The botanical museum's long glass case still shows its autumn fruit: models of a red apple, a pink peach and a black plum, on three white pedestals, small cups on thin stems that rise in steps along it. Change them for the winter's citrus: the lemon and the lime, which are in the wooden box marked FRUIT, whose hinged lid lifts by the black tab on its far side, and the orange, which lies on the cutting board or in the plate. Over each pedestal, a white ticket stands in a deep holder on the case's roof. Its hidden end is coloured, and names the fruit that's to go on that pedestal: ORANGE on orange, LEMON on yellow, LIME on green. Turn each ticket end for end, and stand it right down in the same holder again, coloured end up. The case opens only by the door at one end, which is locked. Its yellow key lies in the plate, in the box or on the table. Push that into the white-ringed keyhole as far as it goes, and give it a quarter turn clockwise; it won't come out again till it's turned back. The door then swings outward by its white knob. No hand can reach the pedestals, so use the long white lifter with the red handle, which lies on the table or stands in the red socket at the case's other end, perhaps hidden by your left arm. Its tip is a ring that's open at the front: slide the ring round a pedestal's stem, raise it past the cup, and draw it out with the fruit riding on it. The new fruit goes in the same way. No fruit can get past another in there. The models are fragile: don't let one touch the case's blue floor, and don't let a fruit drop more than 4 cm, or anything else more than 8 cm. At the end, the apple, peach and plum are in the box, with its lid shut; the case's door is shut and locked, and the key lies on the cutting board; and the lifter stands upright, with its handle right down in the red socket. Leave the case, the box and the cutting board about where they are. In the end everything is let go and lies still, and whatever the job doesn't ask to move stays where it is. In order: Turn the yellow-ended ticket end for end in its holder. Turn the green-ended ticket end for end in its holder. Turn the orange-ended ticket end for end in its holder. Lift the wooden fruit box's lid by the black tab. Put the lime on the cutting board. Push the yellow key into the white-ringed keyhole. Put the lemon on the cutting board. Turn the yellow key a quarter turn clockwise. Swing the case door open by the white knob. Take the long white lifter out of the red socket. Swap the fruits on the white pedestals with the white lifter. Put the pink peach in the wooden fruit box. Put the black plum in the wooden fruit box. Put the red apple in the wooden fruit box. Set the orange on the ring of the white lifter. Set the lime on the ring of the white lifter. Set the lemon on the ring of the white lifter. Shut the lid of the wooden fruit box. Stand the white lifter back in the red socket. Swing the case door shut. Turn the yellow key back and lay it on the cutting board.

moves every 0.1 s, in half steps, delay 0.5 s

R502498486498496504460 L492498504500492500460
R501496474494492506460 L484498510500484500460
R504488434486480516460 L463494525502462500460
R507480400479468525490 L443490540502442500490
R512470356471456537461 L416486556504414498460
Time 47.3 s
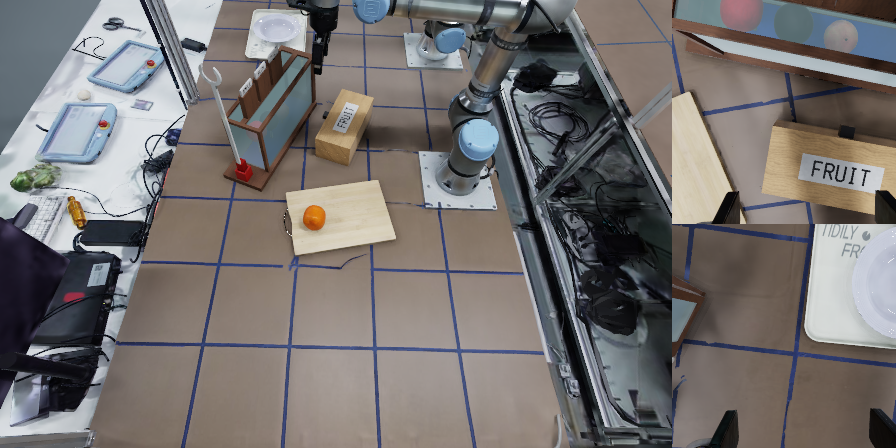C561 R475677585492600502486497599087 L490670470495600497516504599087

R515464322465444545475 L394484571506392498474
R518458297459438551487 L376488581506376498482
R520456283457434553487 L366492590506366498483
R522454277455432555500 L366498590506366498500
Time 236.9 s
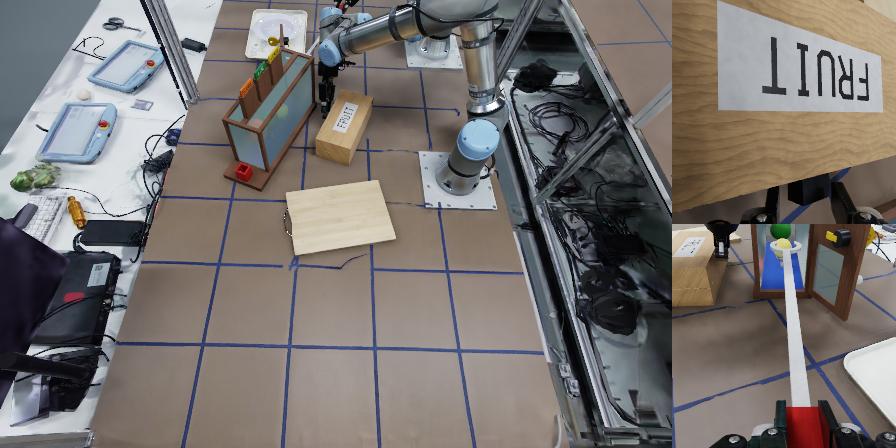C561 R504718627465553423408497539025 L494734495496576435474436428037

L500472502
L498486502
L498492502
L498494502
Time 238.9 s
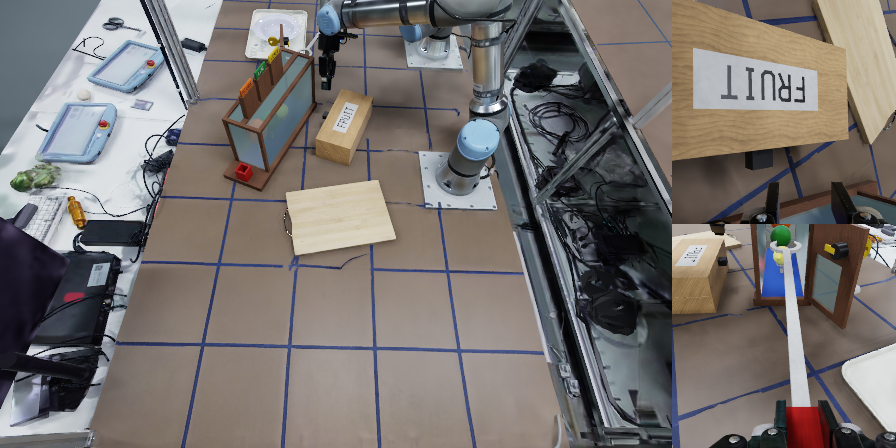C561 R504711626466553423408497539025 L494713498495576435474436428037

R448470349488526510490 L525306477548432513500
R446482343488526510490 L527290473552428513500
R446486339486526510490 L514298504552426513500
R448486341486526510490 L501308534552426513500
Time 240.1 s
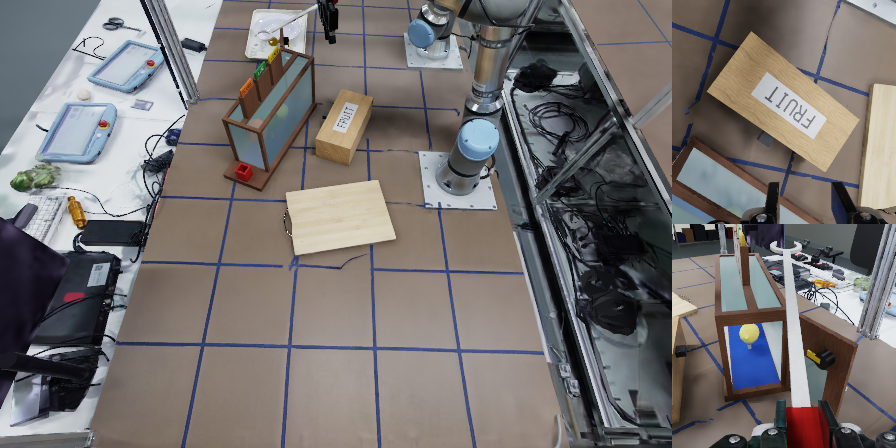C561 R489688589445544429420495559025 L496667500513596477531474409037

R448492347490526506490 L425472686526462505500
R452476353479526519490 L429472678526464505500
R456462363467526531490 L435474666524466505500
R473448399455520545490 L450480631520474503500
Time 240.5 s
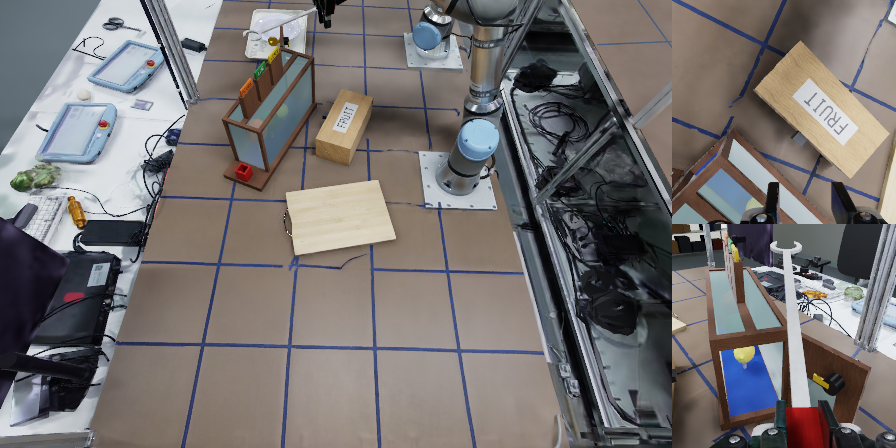C561 R486687578439540431424495564025 L492662512513598487543482411037

R488440430447514555490 L463486601514480502500
R501436458446508562490 L476492565510486502500
R507438474444504564490 L487496538506492500500
R512448484451502555490 L493500520
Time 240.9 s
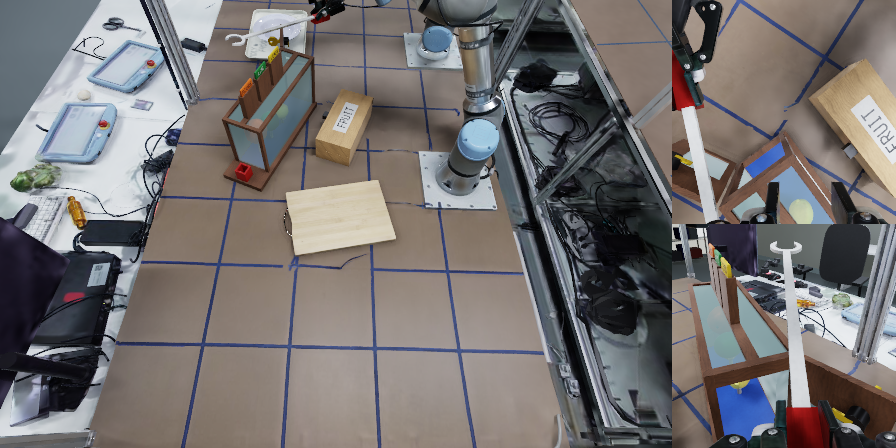C561 R480686561432536437431495572025 L483658533512599499556493417037

R512458490461502545490 L496502510
R510472494473500531490 L498502506
R508482496484500518490 L500502504
R504490498490500510490
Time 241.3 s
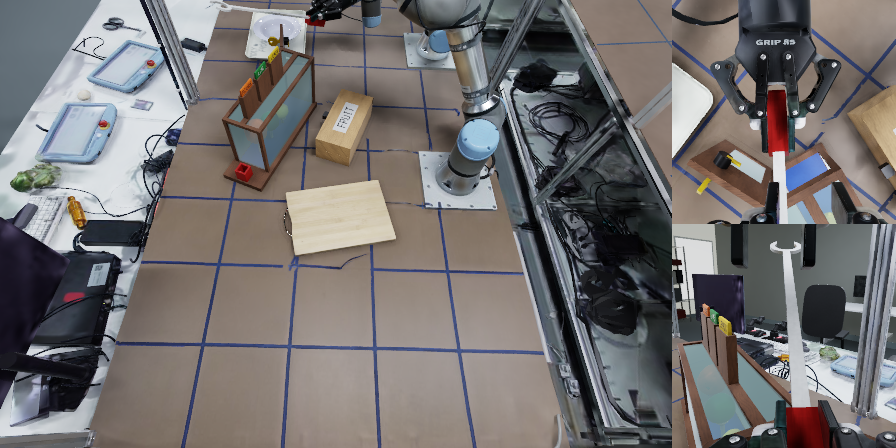C561 R477680551422509438437496578025 L478656546510599507563499422037

R502494498496500506490
hold
hold
hold
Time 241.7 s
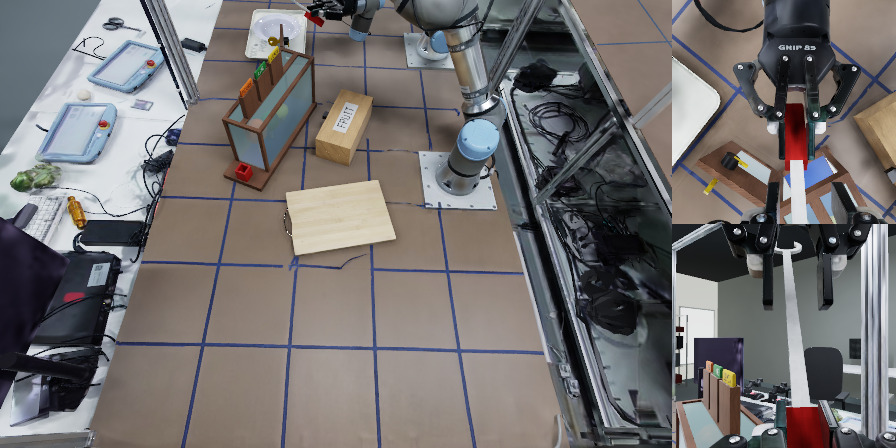C561 R478674550422483439439498579025 L477656548510599508564500423037

hold
hold
hold
L496516494
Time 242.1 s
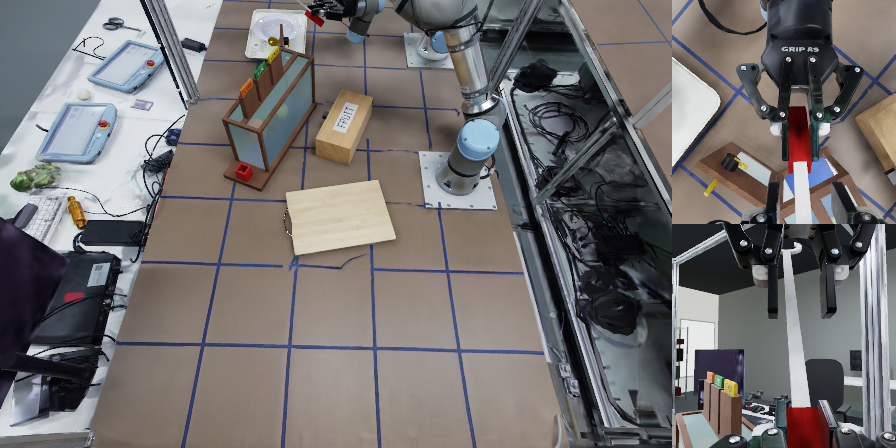C561 R478674549423479440439498579025 L477656548510599508564500423037

L492534490
L484562484500498502500
L477582477502498504500
L482580482
L490570488
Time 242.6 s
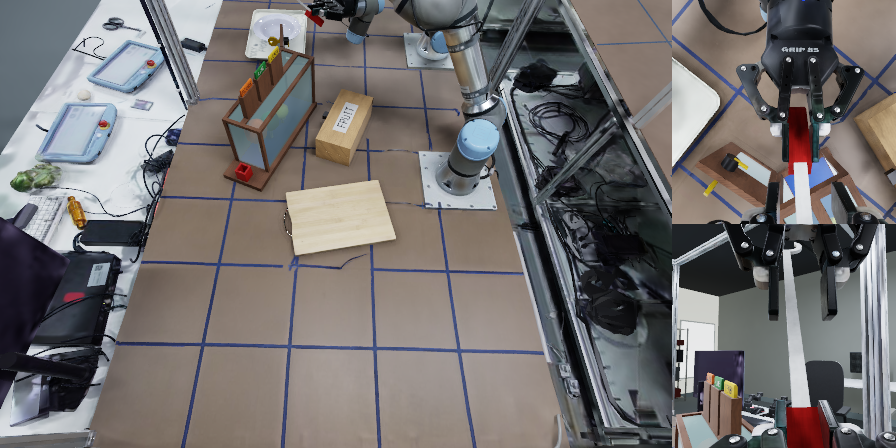C561 R478673549423478440439498579025 L477656548510599508564500423037

L496548494500498502462
L498530496500500502462
L500516498500500502462
L500506498
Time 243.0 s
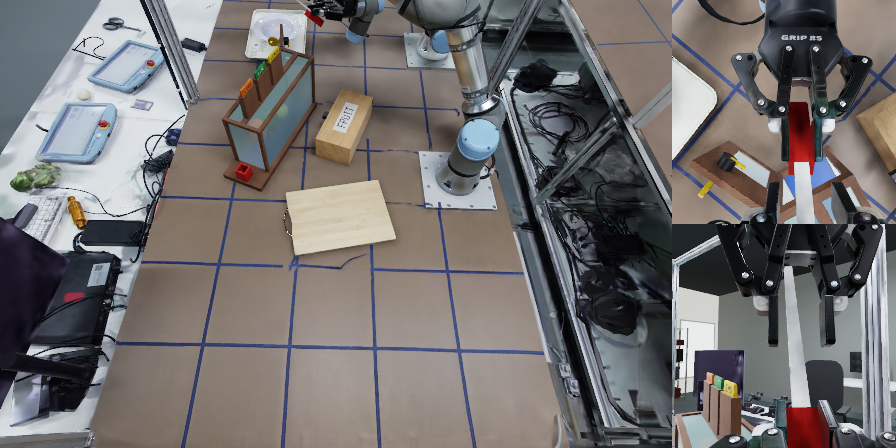C561 R478674549423478440439498579025 L476663547510599508565500424037

L500500498500500502479
L500498498500500500486
R502500502500500500526 L500498498500500500486
R502500502500500500526 L498498500500500500486
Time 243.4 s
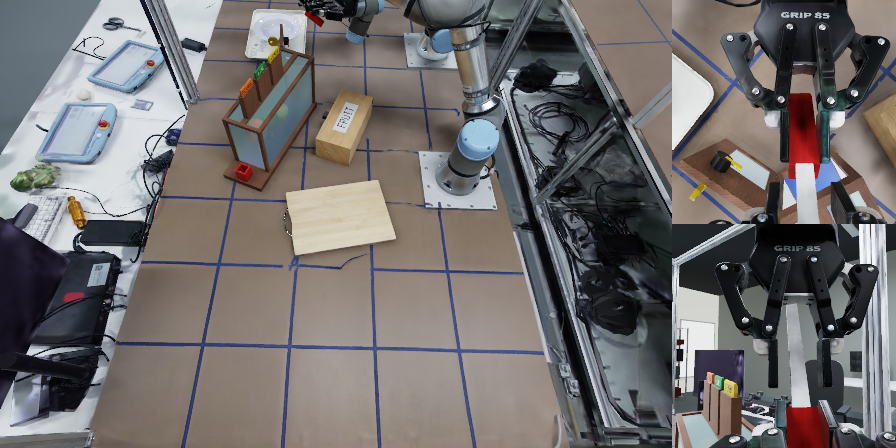C561 R478674549423479440439498579025 L475670546509599508565500424037

R502500504500500500526 L500498498
R502500504500500500526 L498498498
R514506512498500500519
R529510521
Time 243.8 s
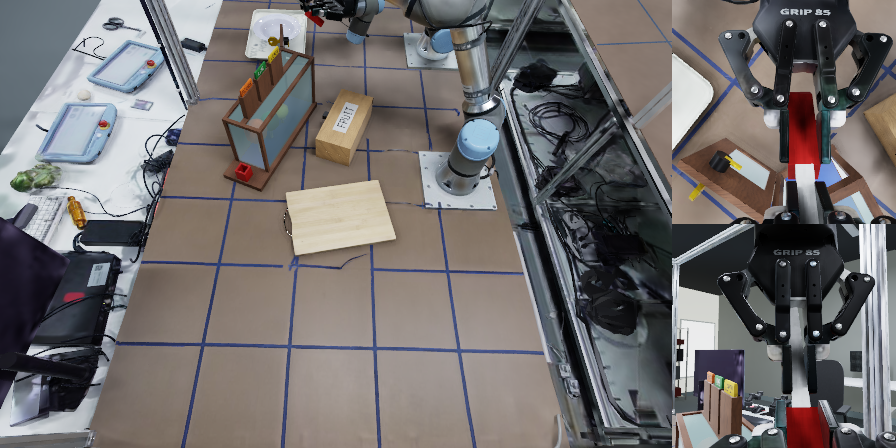C561 R478674549423479440439498579025 L475670546509599508565501424014

R553518545502500496500
R574524568506500492500
R568522582517502476500 L502502488500506502490
R556520590527504461500 L503502476500514506490
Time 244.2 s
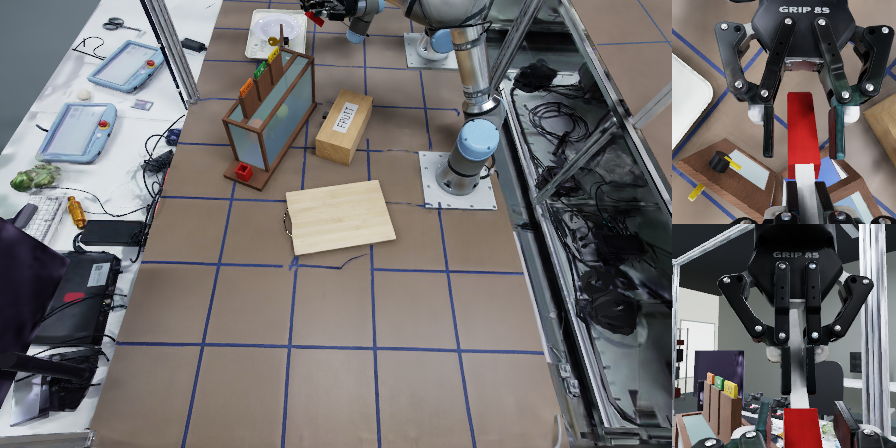C561 R478673550423478440439497579046 L475670546509599508565501424014

R534514589537504447500 L510506438500538512490
R514508578539504445500 L517504403501558520490
R508506562535502449500 L516504412500552518490
R504504558535504449500 L521506377501574524490
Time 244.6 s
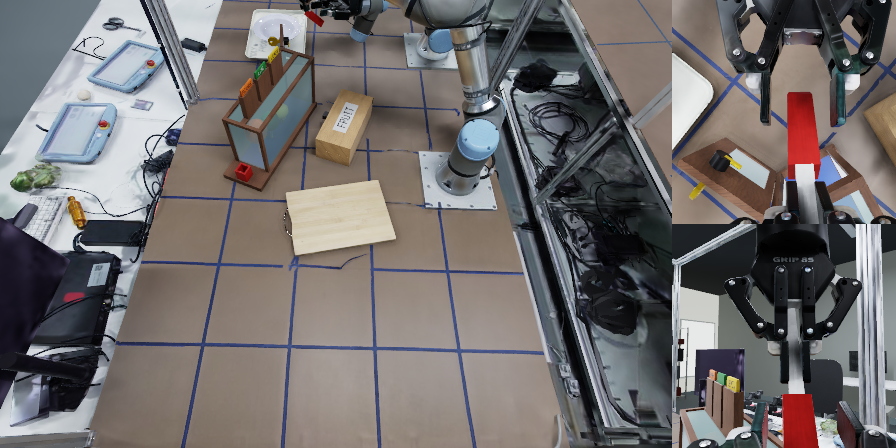C561 R484675555423479440439497579050 L475670545509599508565501424014

R505506548529502455500 L517504403500558518490
R503504552531504453500 L522508371501578526490
R505506544527502459500 L519506399501560520490
R501504552531504453500 L524508367501580526490
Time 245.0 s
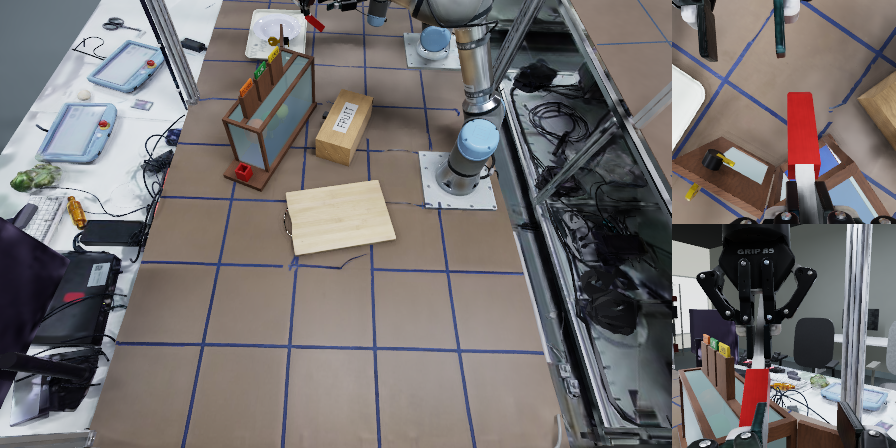C561 R488676564420498440440498580050 L475671541507599508557502418014

R503502544527502459500 L519506397501562520490
R502502558537504447500 L524508367501580526490
R480506559552496433500 L532508343501596532490
R458508561568490418500 L541510313499614538490
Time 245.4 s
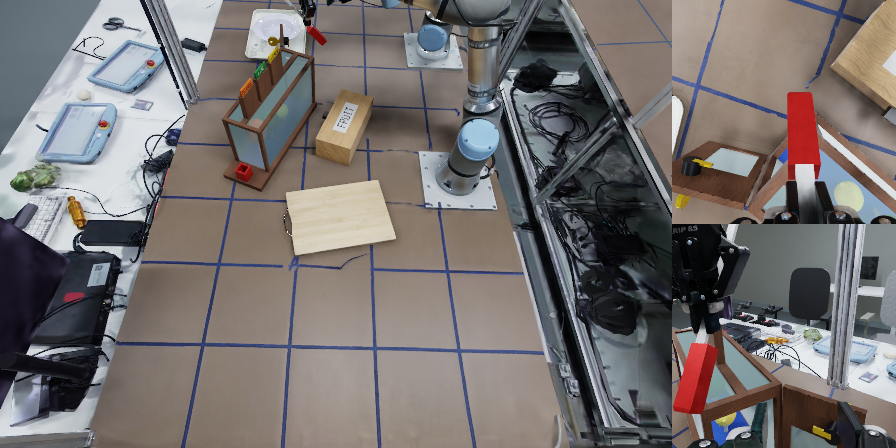C561 R488676571421524443441499581050 L477672526499600507529507405014

R411518526578472418460 L530514291503626540490
R372528492584456420460 L518520279505632542490
R337538458586442426460 L488526276511632538490
R312544435584432432490 L462530271517634536490
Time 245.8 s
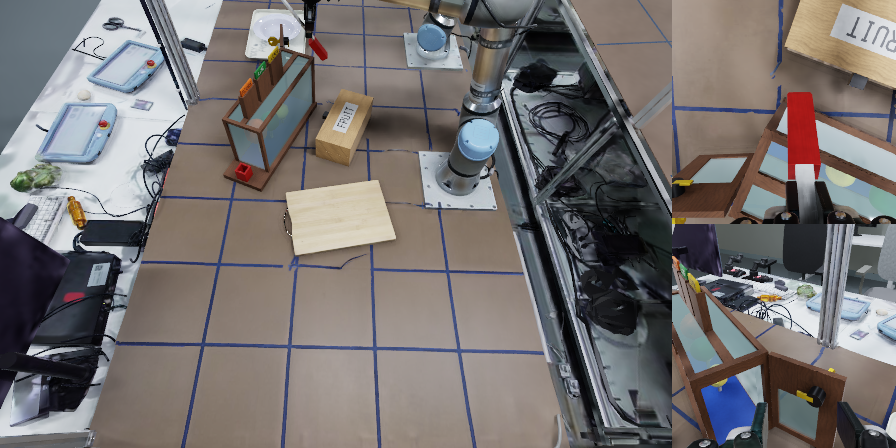C561 R487676578427545449442499582050 L479673512492599509499509400014

R306538425580430436463 L426534272525630531490
R306530423576432438478 L396538271531628525490
R336556432565442448490 L370542269537626521490
R368582442555450454490 L350544268540624517490
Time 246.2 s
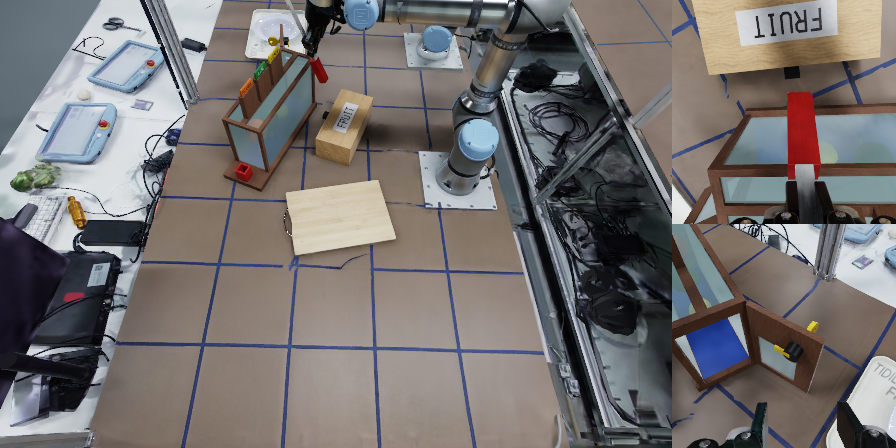C561 R477677582450578462435496576044 L483674489484597516453507412014

R419618460537466469500 L340546266542622515490
R457644475523478479500 L336546266544620513490
R486634486512488488500 L340542266542618511490
R500616492506494494500 L350538270542614509490
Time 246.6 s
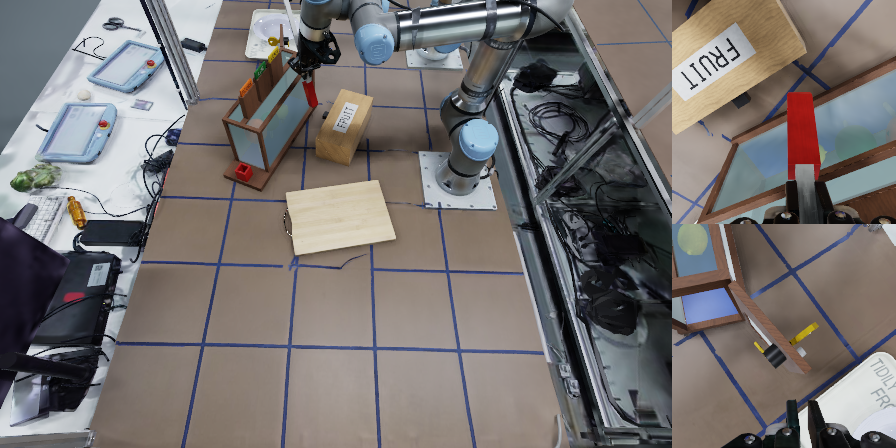C561 R456680576478596480418493557010 L479677470484595527422505438014

R506584496 L355558316536598509490
R506556496 L362580364532582507490
R504534496 L376606437522558503490
R504522498 L388622497514536502490
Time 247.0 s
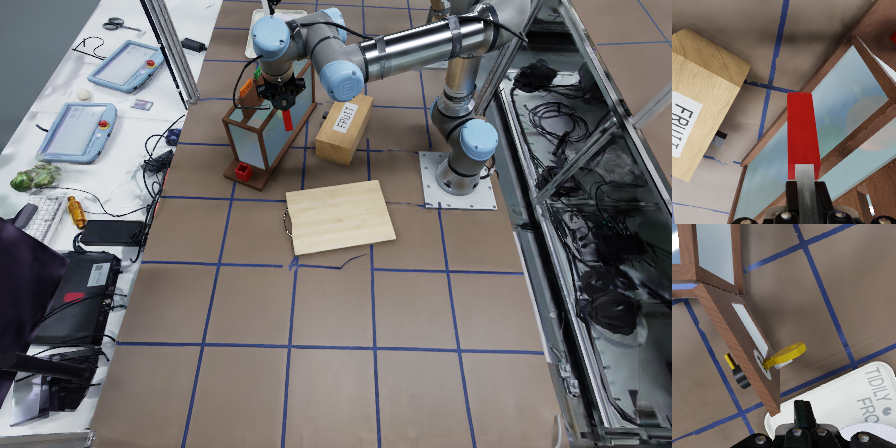C561 R441692570498600499408498539000 L461682444498589546402506484014

R502514498 L403626539508520502490
R502510498 L412626566504508500490
R502506498 L430604564
L443584556
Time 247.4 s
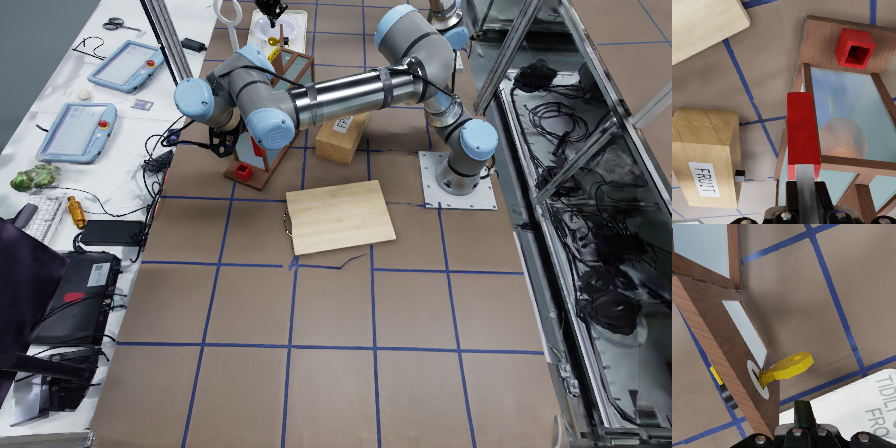C561 R441702569499600501407499537000 L442688421517581556404502526014

L463556539
L477534525
L486518514
L492508510
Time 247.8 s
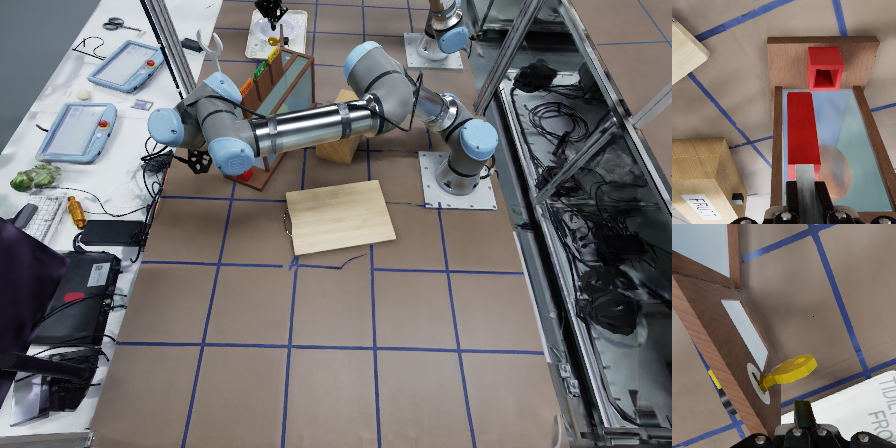C561 R442705569499600501407499537000 L430702422523579557407500537014

L496504506
L498502506
L498502504
hold
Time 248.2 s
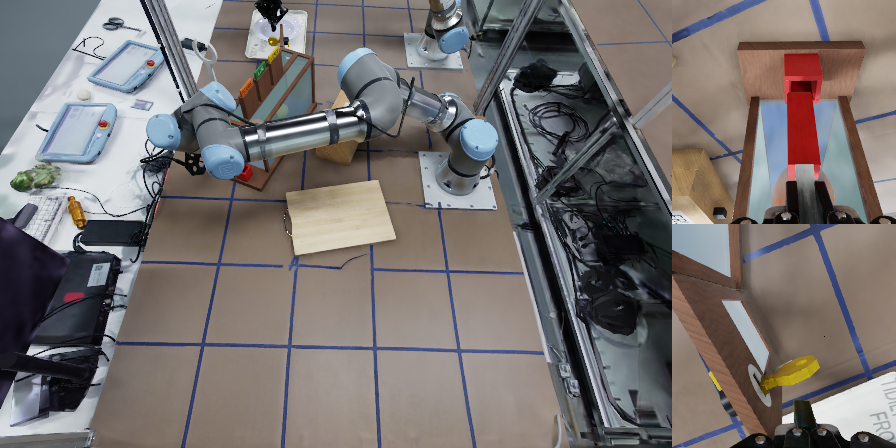C561 R442705569500600501407500537000 L425710427523579557407500537014

hold
hold
hold
hold
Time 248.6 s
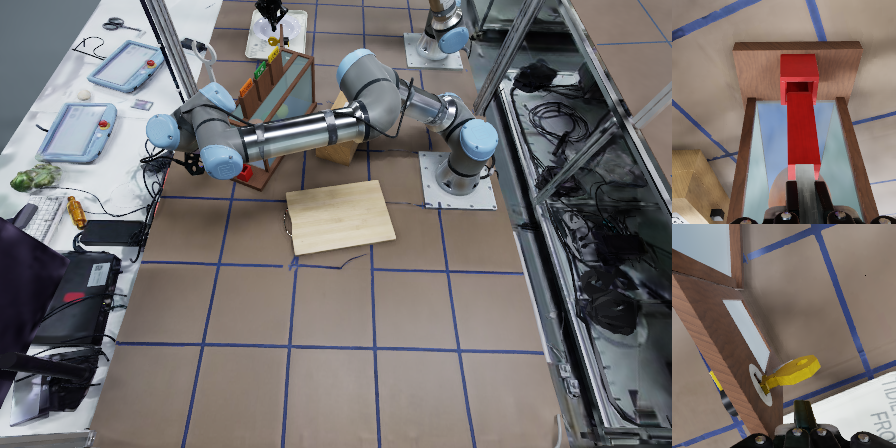C561 R442705569500600501407500537000 L424711428523579557407500537014

R514498502 L502504498
R530498505 L502510498502502498490
R568498508 L500516496
R600502511 L500520496504502498490
R626502499 L500516496
R642502486 L500510496
R645504462 L500508496
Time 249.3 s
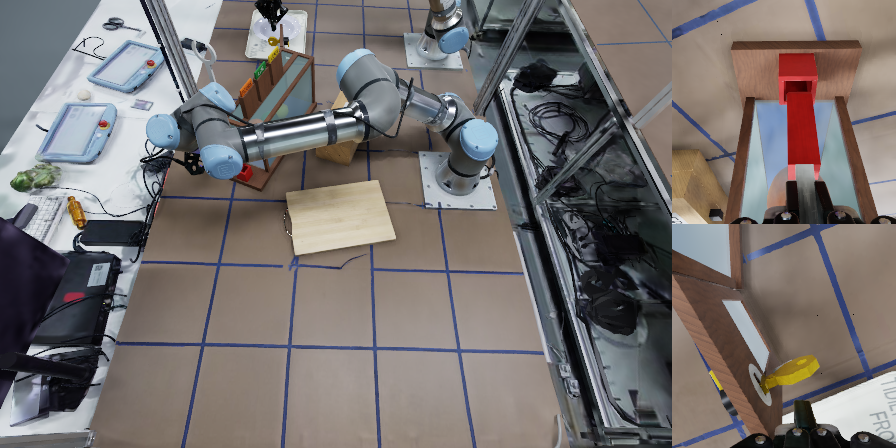C561 R442705569500600501407500537000 L424711428523579557407500537014

R644504440 L500508498
R634504416 L500512498
R623504399 L500516498
R603504381 L502528498
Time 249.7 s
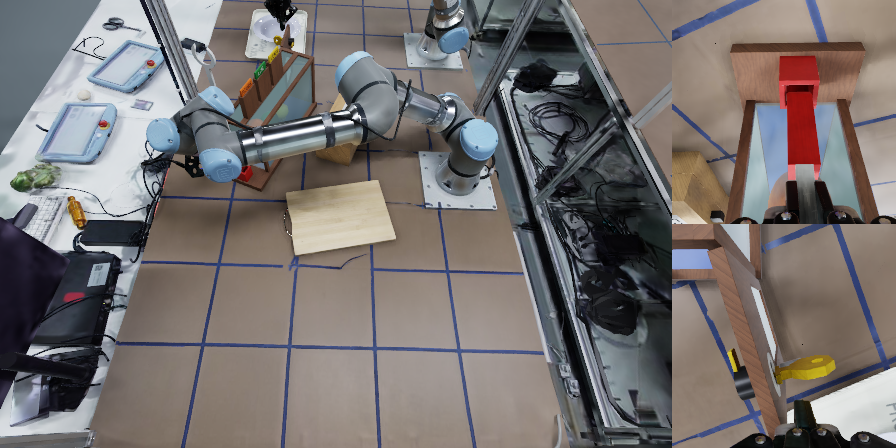C561 R452704570500600501407499537000 L424713428524578558407501538014

R584504368 L502534498
R556502362 L502546498
R536502361 L500552498
R517502381 L500546498
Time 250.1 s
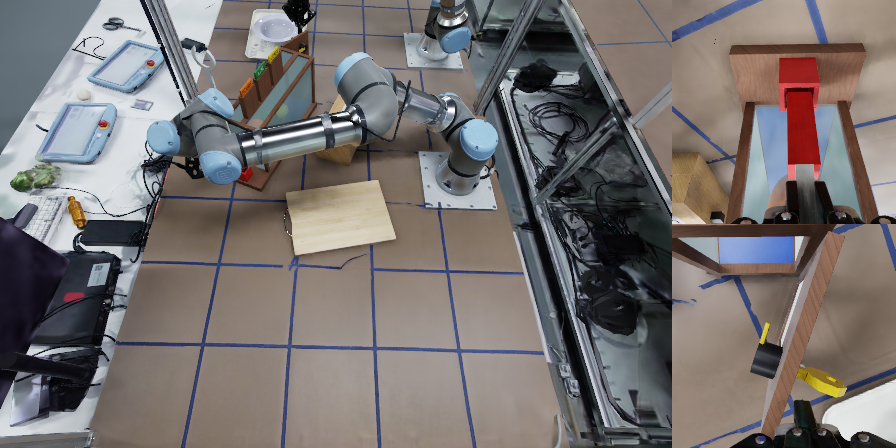C561 R469704563500600501407499537000 L424714428524577558407501538014

R503506402 L500540498
R498506426 L500526496500500500524
R496506444 L500514496500500500524
R497506462 L500504496500500500524
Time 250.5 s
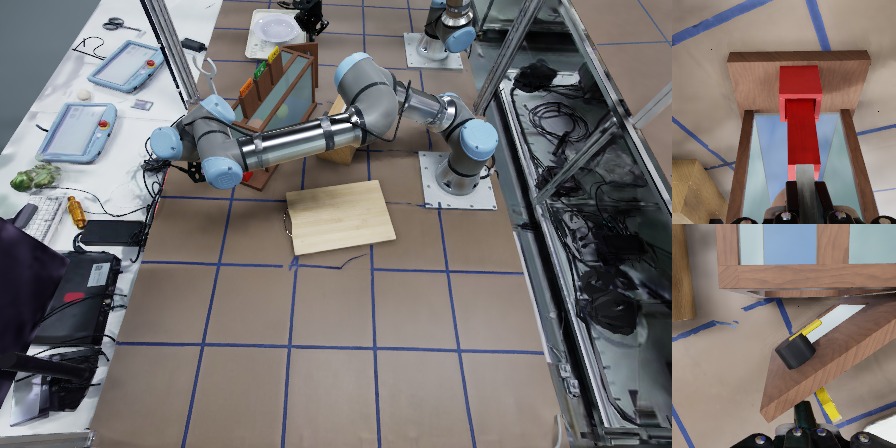C561 R479704548499600501407499537000 L424719428525577559407501538014

R497506478 L500502496500500500524
R500506488 L496490486500502500513
R500506494 L491478474
R498500512 L487462462500496500500
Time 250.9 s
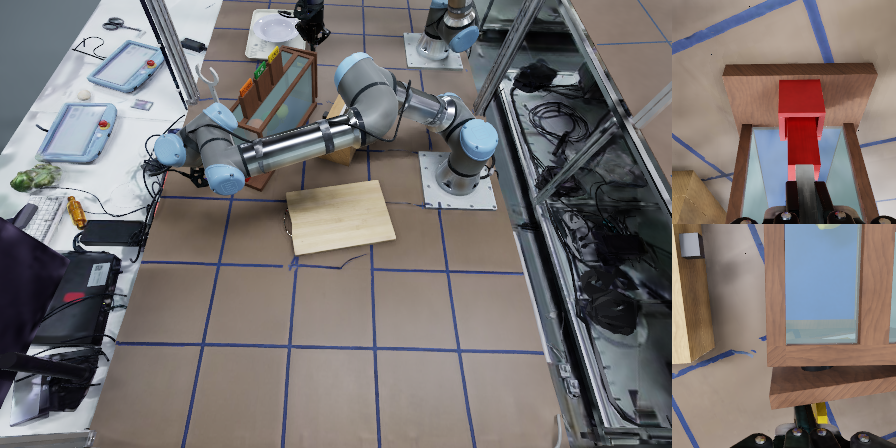C561 R480704536499600501407499537000 L424724428524577559407501538014

R495496530502498502500 L487452452500490500500
R492490556496502496500 L491452452500464500500
R488486578490506492500 L497456454500438500500
R490492574471518479540 L513446458500406500500
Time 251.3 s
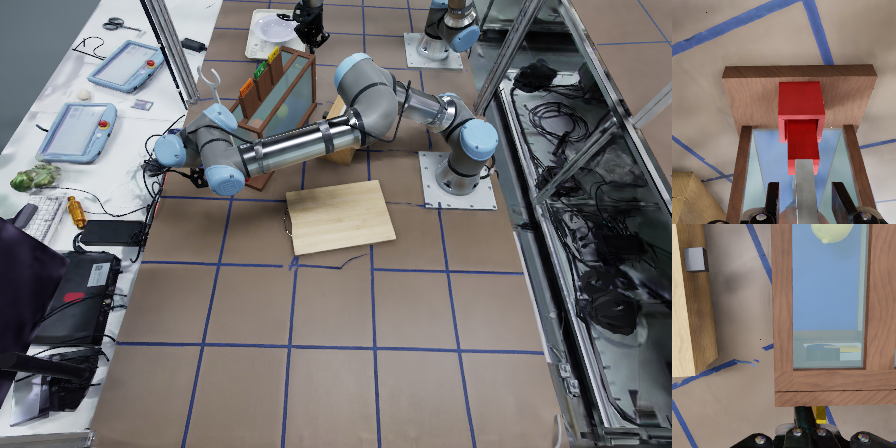C561 R480704532499600501407499537000 L424724428525577559407501538038

R492500564457528467540 L527434459500382500500
R495512546435542450540 L549426453500374500500
R497518530418554438540 L567422446498374500500
R495524522406562429538 L588428418490400498540
